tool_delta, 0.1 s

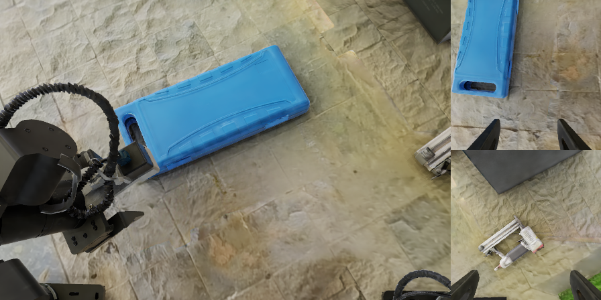R 485 394 268, 3 87 48, 100 -1 -5, 94. L -155 556 145, 46 82 32, 47 8 -88, 59. Camera 716, -4 94 35, 100 4 0

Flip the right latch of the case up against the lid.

R500500500 L494522501488501502501
